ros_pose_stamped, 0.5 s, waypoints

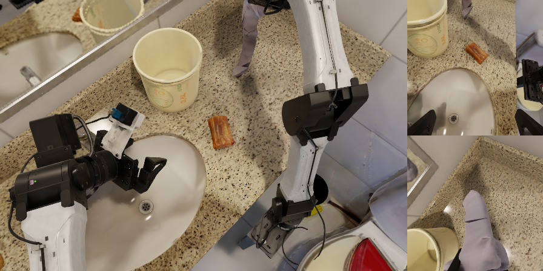R 381 -498 326, 47 -39 -79, -80 -56 -20, 30. L 308 -54 246, 0 -74 -67, -97 -17 18, 94. Camera 64 16 796, 30 -30 -90, -71 -71 0
right_pose: {position: {x: 0.3809, y: -0.4983, z: 0.3257}, orientation: {x: 0.825, y: -0.464, z: 0.317, w: 0.060}}
right_gripper: {position: 0.0300}
left_pose: {position: {x: 0.3080, y: -0.0537, z: 0.2464}, orientation: {x: 0.722, y: -0.561, z: 0.250, w: 0.319}}
left_gripper: {position: 0.0941}

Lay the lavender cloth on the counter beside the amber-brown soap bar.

right_pose: {position: {x: 0.3558, y: -0.5182, z: 0.2804}, orientation: {x: 0.814, y: -0.476, z: 0.332, w: 0.022}}
right_gripper: {position: 0.0242}
left_pose: {position: {x: 0.3079, y: -0.0537, z: 0.2466}, orientation: {x: 0.722, y: -0.561, z: 0.250, w: 0.319}}
left_gripper: {position: 0.0944}
